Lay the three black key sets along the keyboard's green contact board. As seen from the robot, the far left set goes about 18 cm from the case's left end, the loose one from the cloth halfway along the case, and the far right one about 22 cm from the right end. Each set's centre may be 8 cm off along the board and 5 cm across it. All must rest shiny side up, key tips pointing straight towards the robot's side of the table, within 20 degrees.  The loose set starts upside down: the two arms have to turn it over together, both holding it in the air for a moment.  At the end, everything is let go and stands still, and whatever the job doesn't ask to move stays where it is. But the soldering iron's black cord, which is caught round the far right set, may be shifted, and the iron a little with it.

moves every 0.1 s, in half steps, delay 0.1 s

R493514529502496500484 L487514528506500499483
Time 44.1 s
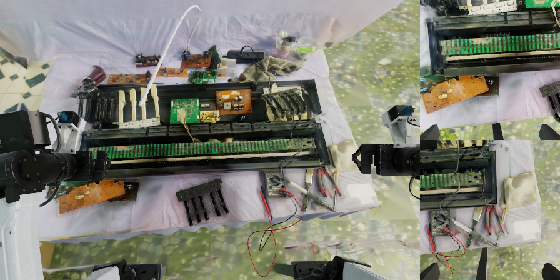C563 R600635308500590543600501499095 L423636304501591542600499498095

R488528557504494501484 L472530554512500500483
R480548602506490501491 L453550595520500499491
R473560635510486502500 L441560630529502499500
R469562657514486500500 L433562653537504498500
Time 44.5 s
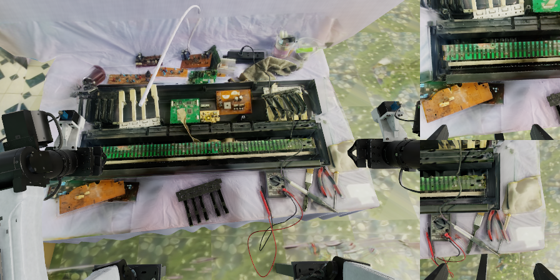C563 R598640316498591541600501503079 L418643311500590544600499501078

R468560663518486501500 L431556665543506499500
R468554665520484501500 L431548667546508502500
R467550667522484502500 L433544669548508502500
R465542670524482502500 L433542669548506502500
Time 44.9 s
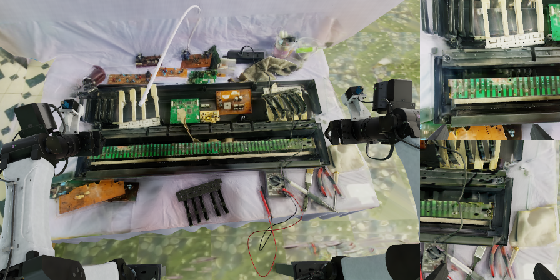C563 R593655338494591541599502511079 L407658332501584555600498501078

R462536672526480502500 L431544667548506502500
R459538668526480502500 L433544665548506502500
R458544663524480502500 L434542663546506502500
R459548643520484501500 L447530653542504503500
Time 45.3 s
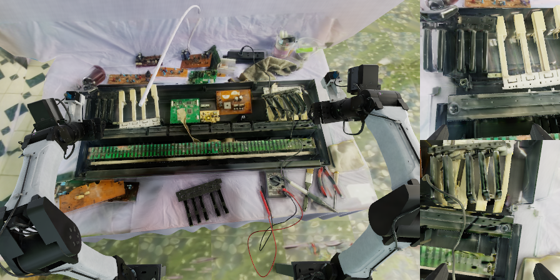C563 R589666362490588546598502518079 L397673355503575566600497500078

R462546627516486501500 L459518643540504505500
R467538600512488502500 L474508615532502503500
R472528582512492502500 L488504595526502500500
R478518557510492502500 L496500570518502499500
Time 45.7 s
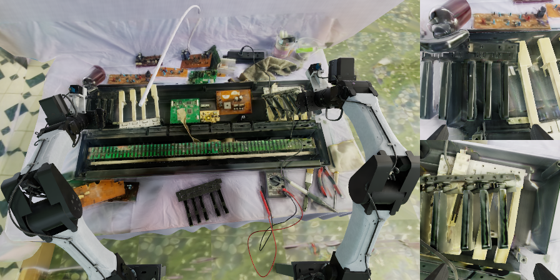C563 R585676379488586549597501522079 L390682371501567574600499499078

R481512541508494501500 L503496555514504498500
R483502530508494501500 L506490538511504498500
R484496522506494501500 L506486525511502498500
R485494516506496501500 L505486519509502497500
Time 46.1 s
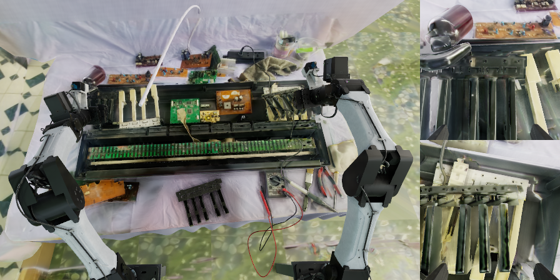C563 R584679385487586550597501523079 L389685379501564577600499499078

R485496516506496501500 L507488517509502497500
R486500512504496501500 L507490515506504499500
R488500512504496501500 L507490515506504499500
R490500510 L506492513
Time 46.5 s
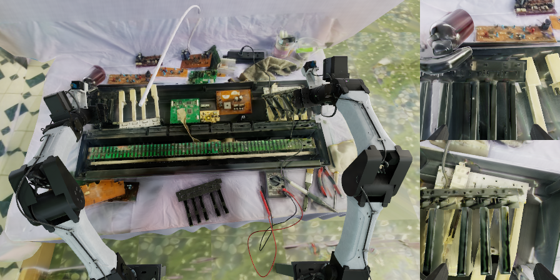C563 R583679385487585551597500524079 L389684380501562578600499500078

R494500509 L505494509
R497498506 L503496505
R497496504
hold
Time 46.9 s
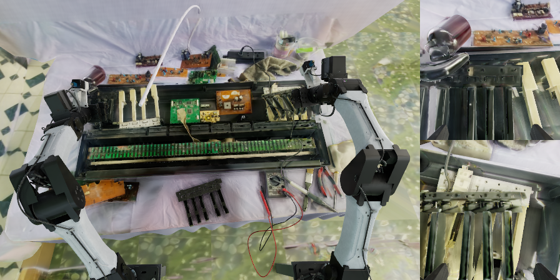C563 R582679387486585552597500525079 L389683381502561579600499498078

hold
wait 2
R493520517 L501520516
R487538530 L501536531502500500500
R484550534500498502500 L502546537
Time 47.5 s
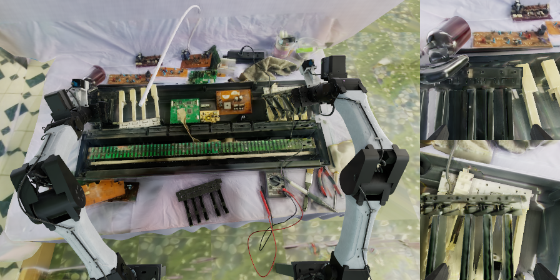C563 R582679387486584552597500525079 L389683382502560580600499498078

R488556524 L502548527
R493544517 L497534520
R499528516 L493520517504496503500
R497518516 L491514515506496503500
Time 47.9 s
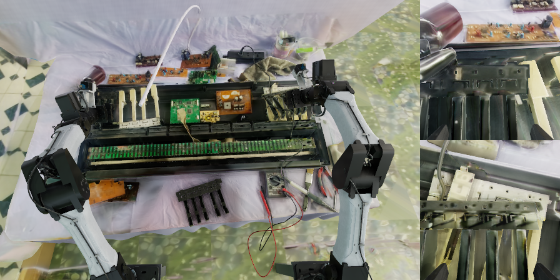C563 R580689392485585551596501527079 L391693387504561579600498497078

R498514514 L492512513503496505500
R498512510 L492512509
R499514508 L492512509
R499516508 L493512507
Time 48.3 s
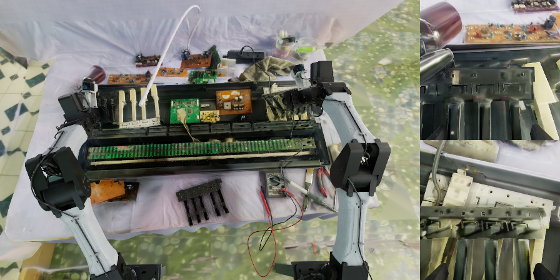C563 R579691394485584552596501527079 L391695389504560580600498497078

R499518508 L491514507
R499518508 L491516507
R499514504 L491512505
R502508502 L491506503
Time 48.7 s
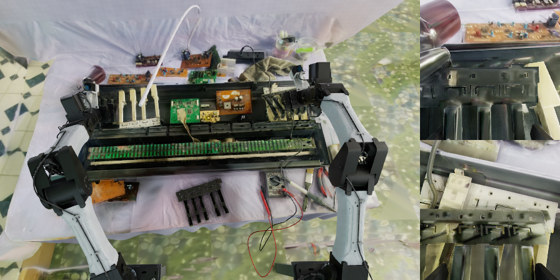C563 R579693395485584552596501527079 L391697390504560580600498497078

R500504500 L492500501
R500504500 L492498501
R500506500 L492500499
R500506500 L492500499
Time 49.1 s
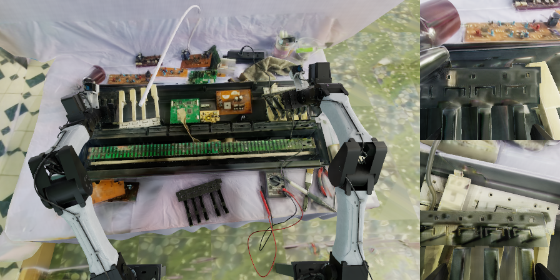C563 R579693395485584552596501527079 L391698390504559580600498497078

R500506498 L494500499
R502504498 L496500499
hold
hold
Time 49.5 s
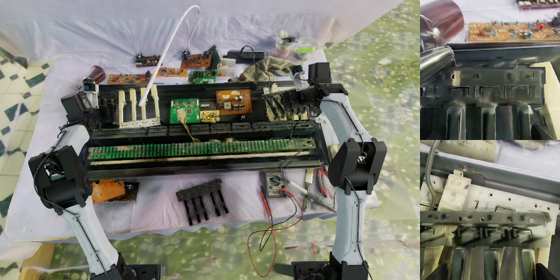C563 R579694395485584552596501527079 L390698390502560580600500498078

hold
hold
hold
R500502498498500498469 L500500498500500498470
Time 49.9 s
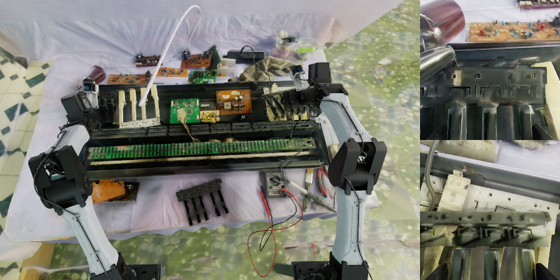C563 R579694395485584552596501526079 L390698390501560580600500498078

R500502498498500498469 L500500498500500498470
R502502498498500500484 L500500498500500498484
R502502498498500500484 L500500498500502500484
R500502498498500500484 L500500498500502500484
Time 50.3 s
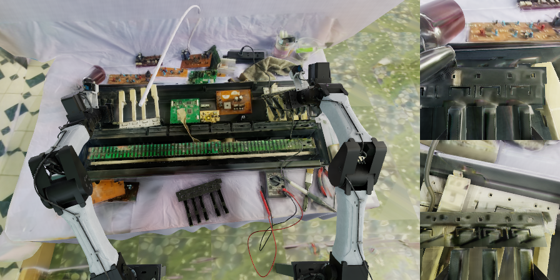C563 R579694395485584552596501526066 L390698390501560580600499499064

R503476496514500502490 L500492498492502501490
R503448494531502507490 L500486498486502500490
R508436512545502512490 L498478498480500501490
R514420537556500514490 L499478496475500502490
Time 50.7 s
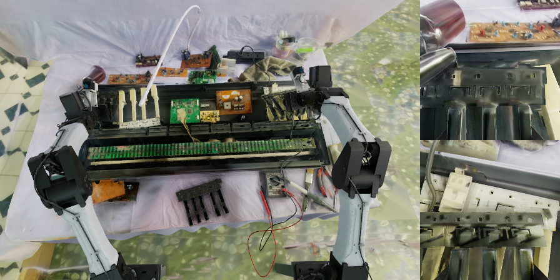C563 R579693394484581557597502525066 L390696390502562579600499499064

R519414566562498515490 L501482492471502503490
R527408582571500514490 L502490490469502503490
R528388576557502510490 L503498484467502502490
R522382561541500507490 L503504480469502503490
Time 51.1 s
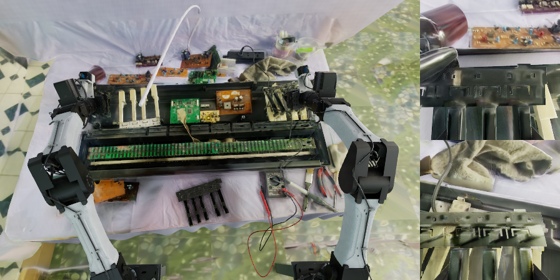C563 R579690398479568570596502526066 L389690392501568574600498500064

R516384547528498505490 L502508478471502503490
R511398532516498503490 L504510478475504502490
R510430512502498502490 L503508482479504503490
R510462500492500501490 L503508482481504503490
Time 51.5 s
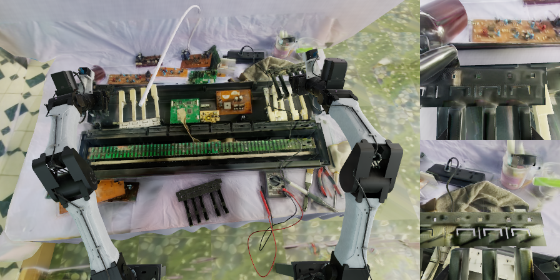C563 R581672407478554581597499526066 L389688391502576566600498500064

R511478494488500500490 L502506486483502503490
R512486492488500500490 L502506486485502504490
R512484492490500498490 L502506488487504504490
R511480494492500499490 L502506488489504502490
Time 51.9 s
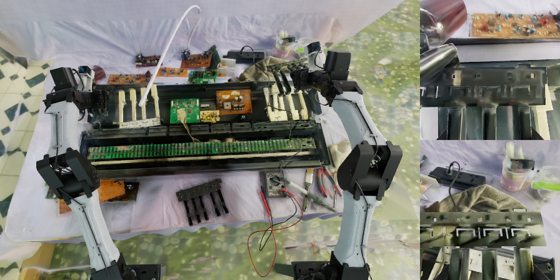C563 R581668408478558579596501526066 L389687391502579561600498500064

R511474496 L502504490489504502490
R513474496496500497490 L504504490491504503490
R511482496 L502506490491502503490
R511486496 L504508487491502503490
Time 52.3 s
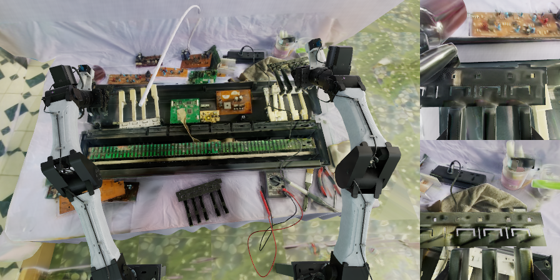C563 R581666408478560577596502526066 L389687391502580560600498500064

R511492498 L502506490495504503490
R512490500 L501504494497504504490
R512486502 L501502496
R512482502 L500486500
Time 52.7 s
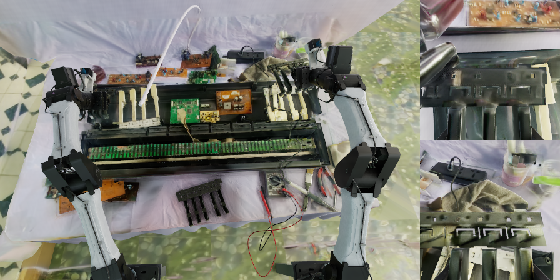C563 R581667407478562575596502526066 L389690389503582557600498499064

R511482504 L500484502
R511482504 L502486502
R508484503 L500484502
R504490501 L500484502
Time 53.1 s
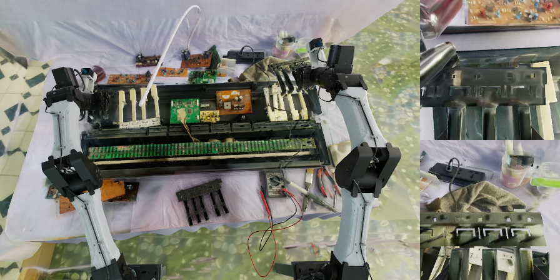C563 R582666407479562576596501526066 L389690389502583556600498498064

R500496500 L499478504
R498496500 L499474506
R498496500 L499474506
R498496500 L499480504
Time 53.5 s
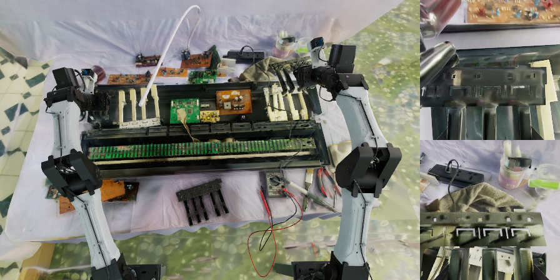C563 R583665407479561576596501526066 L389691389502583556600498498064

L500490502
hold
hold
hold
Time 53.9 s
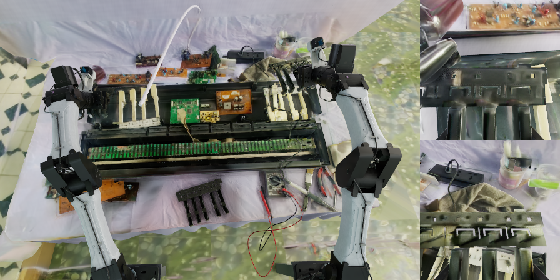C563 R583665407479561576596501526066 L389688389502582557600499498064

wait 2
R484498475498502500490 L500496486494500501490
R470496450494506499490 L499492471490498500490
R454486415490510498490 L499480449484498501490
R430452401498514500490 L500470429480500501490
R419436393502516498490 L514466409482500501490
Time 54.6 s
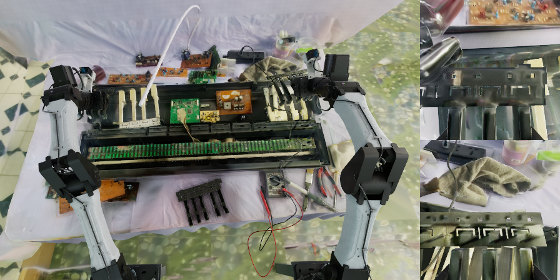C563 R580672397482569570597501524066 L390686386502584555600499498064

R421438391502518498490 L528468397488498500490
R431454395498522500490 L559482392494496499490
R440474390492526499490 L578488410506494501490
R442492387488526498490 L596496423512492502490
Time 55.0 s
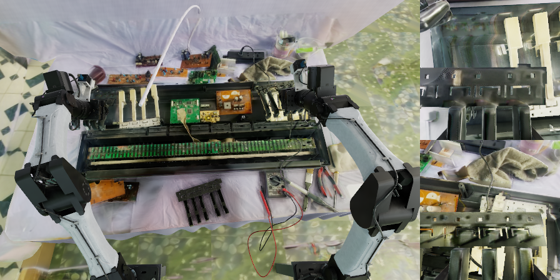C563 R565665378486571569598500520066 L396679368502587549600499498064

R444500379486526498490 L607500431514490500490
R455534385484526497490 L601502432514486500490
R465564397486526498490 L593502431512484500490
R488592429488522498490 L571526441510482500490
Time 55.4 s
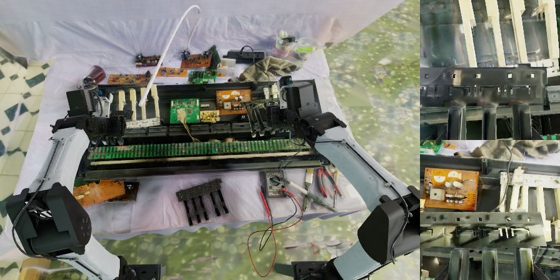C563 R553666360492575566599499513066 L417677353501584554600500497064

R502600464494518499490 L555552451507484497490
R507576493502514500490 L523576470502484498490
R505556507508510501490 L505584485498486498490
R502542513508508501490 L492564499500488500490
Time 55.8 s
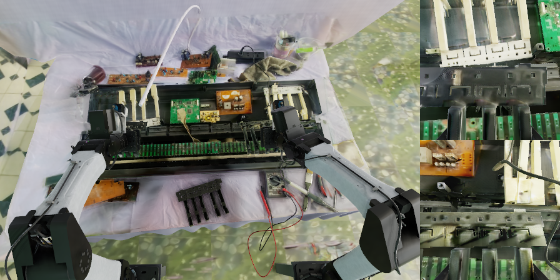C563 R552681350497579561600498508066 L428681345501582557600499499064

R502540511504506501490 L489552502500490500490
R503530509502506500490 L490544500498492500490
R503520507 L491544494494492499490
R504516503 L493544493490494500490
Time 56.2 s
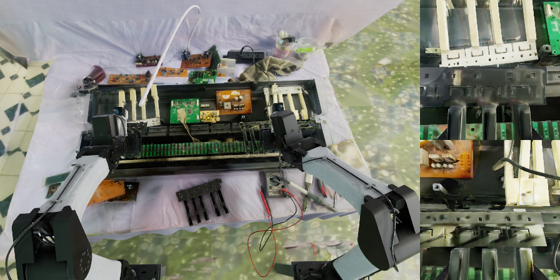C563 R552684352496577564600499507066 L427684346499579561600499502064

R504518501496506497490 L493544491488494500490
R504520499496506497490 L494544489488494500490
R506520499496506497490 L494544489488494500490
R504518499 L496542489488496500490
